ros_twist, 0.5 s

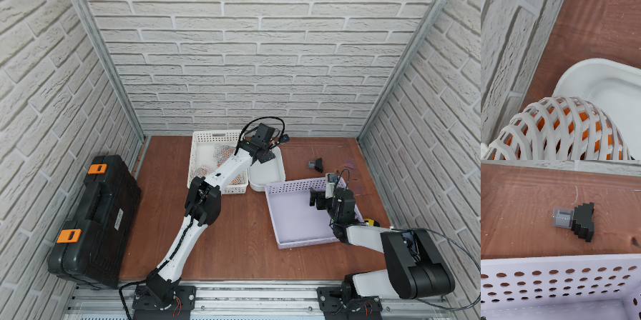R 371 -282 91, 90 -1 -43, 3 -100 7, 93. L 565 -52 137, 71 -28 -65, -70 -39 -59, 76. Camera -130 58 897, 63 0 -78, 1 -100 0

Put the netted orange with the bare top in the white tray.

right_twist: {linear: {x: 0.000, y: 0.000, z: 0.000}, angular: {x: 0.00, y: 0.00, z: 0.00}}
right_gripper: {position: 0.093}
left_twist: {linear: {x: 0.000, y: 0.000, z: -0.002}, angular: {x: -0.01, y: 0.00, z: 0.00}}
left_gripper: {position: 0.066}
